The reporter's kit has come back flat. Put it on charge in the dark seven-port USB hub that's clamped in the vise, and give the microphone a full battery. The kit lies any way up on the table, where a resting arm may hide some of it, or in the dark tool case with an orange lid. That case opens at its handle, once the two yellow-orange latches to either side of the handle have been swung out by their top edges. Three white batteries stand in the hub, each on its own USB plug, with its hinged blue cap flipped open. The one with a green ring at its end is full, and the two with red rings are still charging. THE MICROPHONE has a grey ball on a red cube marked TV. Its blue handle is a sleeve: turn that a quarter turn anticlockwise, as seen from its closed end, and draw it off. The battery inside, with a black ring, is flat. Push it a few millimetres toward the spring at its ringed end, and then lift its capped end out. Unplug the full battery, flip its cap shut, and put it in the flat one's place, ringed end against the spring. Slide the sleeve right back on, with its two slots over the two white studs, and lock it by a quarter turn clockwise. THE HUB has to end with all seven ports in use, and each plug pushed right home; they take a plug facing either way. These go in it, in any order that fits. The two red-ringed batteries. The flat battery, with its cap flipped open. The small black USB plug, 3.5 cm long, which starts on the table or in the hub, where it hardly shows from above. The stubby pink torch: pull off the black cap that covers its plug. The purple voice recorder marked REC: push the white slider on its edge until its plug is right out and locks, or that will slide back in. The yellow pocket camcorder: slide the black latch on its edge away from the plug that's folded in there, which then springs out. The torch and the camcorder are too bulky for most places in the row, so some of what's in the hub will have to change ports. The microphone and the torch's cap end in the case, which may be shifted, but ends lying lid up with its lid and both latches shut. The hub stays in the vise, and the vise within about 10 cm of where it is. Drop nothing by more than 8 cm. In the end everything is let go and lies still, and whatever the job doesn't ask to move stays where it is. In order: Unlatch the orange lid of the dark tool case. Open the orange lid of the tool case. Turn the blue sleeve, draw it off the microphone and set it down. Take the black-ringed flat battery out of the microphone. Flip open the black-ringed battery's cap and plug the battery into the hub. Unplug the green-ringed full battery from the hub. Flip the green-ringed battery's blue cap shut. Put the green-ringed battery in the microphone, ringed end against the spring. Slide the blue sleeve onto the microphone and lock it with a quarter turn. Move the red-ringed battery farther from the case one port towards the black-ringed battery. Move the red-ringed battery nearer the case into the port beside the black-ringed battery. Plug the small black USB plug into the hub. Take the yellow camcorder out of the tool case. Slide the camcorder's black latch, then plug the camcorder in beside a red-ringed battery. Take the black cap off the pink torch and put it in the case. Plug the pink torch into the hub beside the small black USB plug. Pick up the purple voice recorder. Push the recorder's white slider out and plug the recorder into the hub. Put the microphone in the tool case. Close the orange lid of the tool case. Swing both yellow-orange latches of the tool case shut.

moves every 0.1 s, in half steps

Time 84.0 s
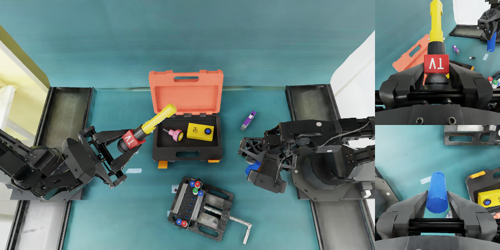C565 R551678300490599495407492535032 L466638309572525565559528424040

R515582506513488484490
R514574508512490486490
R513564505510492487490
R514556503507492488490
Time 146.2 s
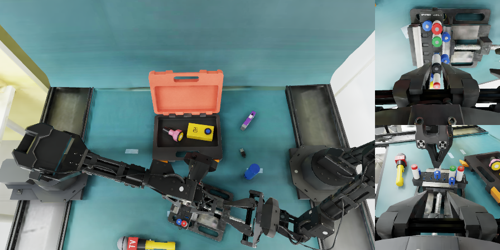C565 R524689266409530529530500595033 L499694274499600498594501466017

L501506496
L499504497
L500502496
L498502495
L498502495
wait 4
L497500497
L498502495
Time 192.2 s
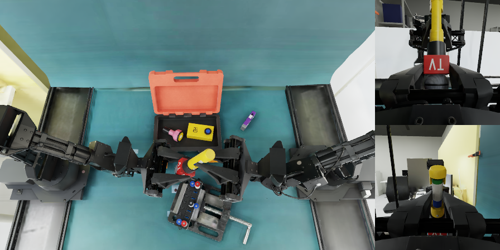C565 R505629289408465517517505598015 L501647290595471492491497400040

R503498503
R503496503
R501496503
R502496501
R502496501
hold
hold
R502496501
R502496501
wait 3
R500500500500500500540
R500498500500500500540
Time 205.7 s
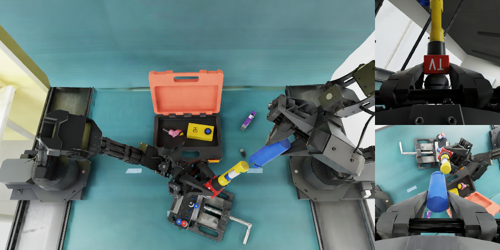C565 R546618293455588484417465543032 L518661278580459456440451437040

R503476486499492508490 L518498499
R503478486499492508490 L517498500499504497490
R503478486499492508490 L517498500
R503478486499492508490 L515496500499504497490
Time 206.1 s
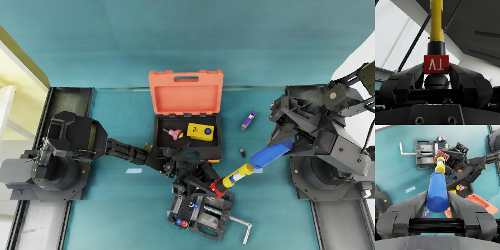C565 R546617292454587483416463540032 L521662277578458454438450440040

R503480486499494508490 L510494502
R503482488500496506490 L505490504
R500484489500496506490 L504490506
R501486492 L502488505
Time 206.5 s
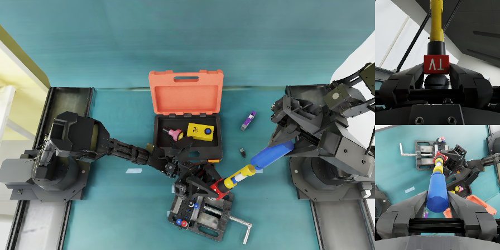C565 R546616292453586482416462538032 L522662277578458453437450441040

R501484492 L502490505
R500488494 L502490505
R500492496 L501490503
L500492504
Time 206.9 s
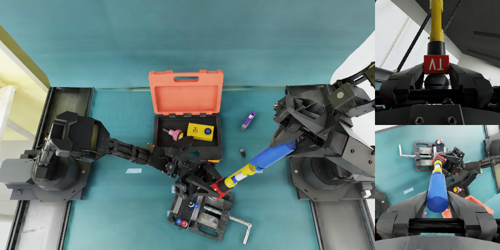C565 R546615291452586482416461538032 L522662277578458453437450441040

L499492502
L499494502
L500492500
L500492500
L500492500
L498492499
L500496500
hold
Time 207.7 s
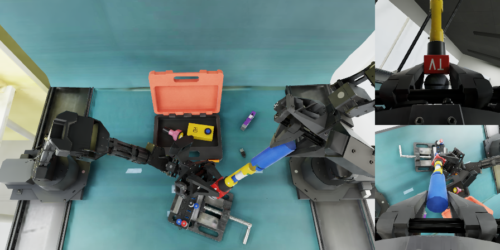C565 R546615291451585481416460538032 L522661278578458453437451440040

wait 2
R498506499
R494512500
R494514500
R496516500
R498520499
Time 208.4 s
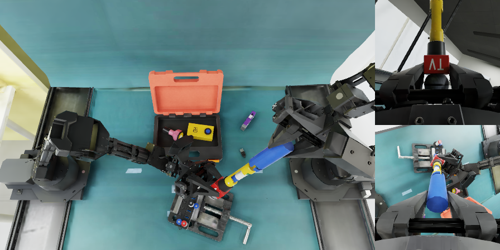C565 R545615291450585481417459538032 L522661278578457453437451440040

R497518501
R499514502
R501510503
R502510501
R501512503
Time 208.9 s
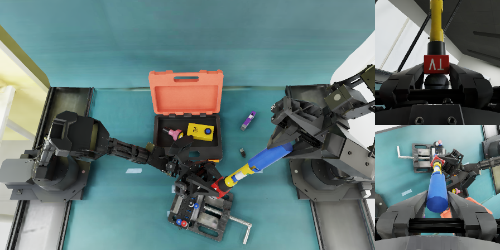C565 R545616290450585481417460537032 L522661278577457453437451440040

R502512501
R502508501
hold
hold
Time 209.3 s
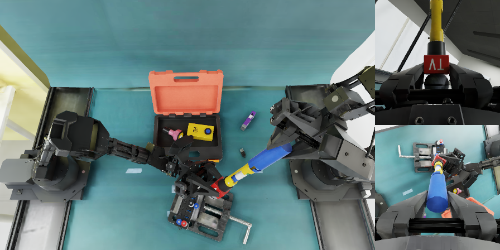C565 R545617291451585481416460537032 L522661278577457453437451440040

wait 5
R496504499
R494508498
R491512496
R491516496
R493510497
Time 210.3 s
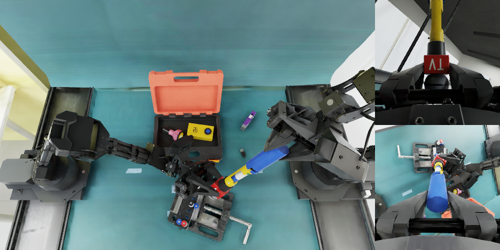C565 R544619290451585481416460537032 L522661278577457453437451440040

R496504499
hold
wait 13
R497508497502502501490
R494516493
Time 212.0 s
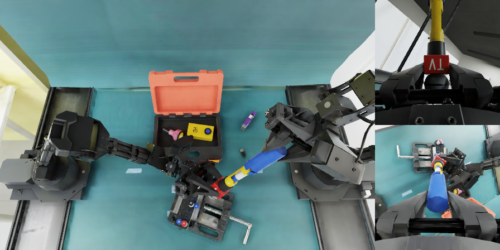C565 R543620290451585482416460538032 L522661278577457453437451440040

R485532490
R478540489
R474548490
R472550489
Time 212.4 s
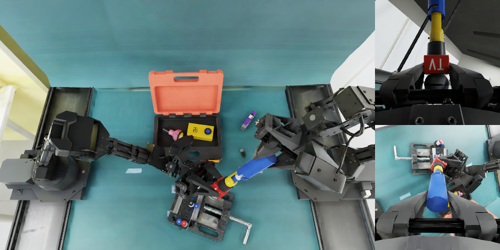C565 R539628288451585482417460538032 L522661278577457453437451440040

R474546490
R478540491
R483532493 L499496504498498499490
R487526495 L500490506
